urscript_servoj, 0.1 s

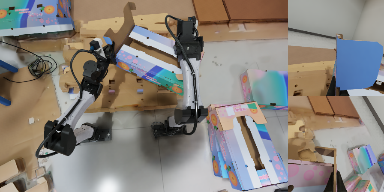R joints -1 84 103 -64 41 -6, 344 -349 387, 52 -67 -53, -40 -74 54, 3. L joints -23 68 46 31 4 -16, 375 62 375, 89 -44 16, -46 -85 27, 3. Camera -151 -29 1017, 36 -6 -93, -8 -100 3
servoj([-0.0233, 1.4648, 1.8024, -1.1211, 0.7234, -0.1126]) # right
rq_move(247) # right
servoj([-0.3988, 1.1884, 0.8009, 0.5380, 0.0631, -0.2794]) # left
rq_move(246) # left

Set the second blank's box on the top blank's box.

servoj([-0.1050, 1.3914, 1.7872, -1.1376, 0.6870, -0.1413]) # right
rq_move(255) # right
servoj([-0.4607, 1.1975, 0.8193, 0.4957, 0.0662, -0.2745]) # left
rq_move(255) # left
